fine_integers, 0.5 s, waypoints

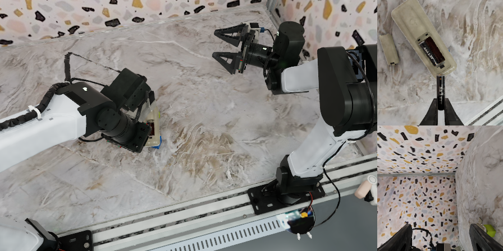R 387 -216 193, 60 80 -1, -2 -1 -100, 74. L 200 46 99, 16 -21 -96, -65 -76 5, 9. Camera -126 -4 698, 49 -12 -86, -25 -97 0
38682,-21620,19269,-15226,5129,-4910,7383,20020,4591,9897,28005,-10237,3413,945

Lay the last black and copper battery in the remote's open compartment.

38601,-21547,19262,-15239,5086,-4842,7402,22311,1959,11316,30788,-4288,361,372
